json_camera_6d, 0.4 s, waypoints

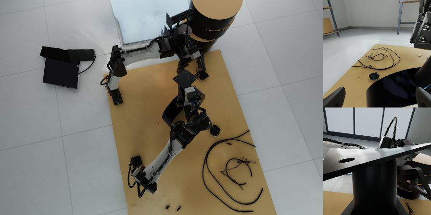R 98 -101 505, -24 -97 11, 96 -25 -9, 40. L 172 -170 567, 51 86 -8, -86 51 -4, 93. Camera 894, 0 -14 -99
{"right": {"position": [0.098, -0.101, 0.505], "rotation": [-0.117, -0.081, -0.990, 0.964, -0.248, -0.094], "gripper": 0.040}, "left": {"position": [0.172, -0.170, 0.567], "rotation": [0.000, -0.087, -0.996, -0.859, 0.510, -0.044], "gripper": 0.093}}

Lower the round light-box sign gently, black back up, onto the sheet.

{"right": {"position": [0.050, -0.123, 0.540], "rotation": [-0.212, -0.188, -0.959, 0.905, -0.407, -0.120], "gripper": 0.000}, "left": {"position": [0.176, -0.182, 0.580], "rotation": [0.040, -0.111, -0.993, -0.873, 0.479, -0.088], "gripper": 0.094}}
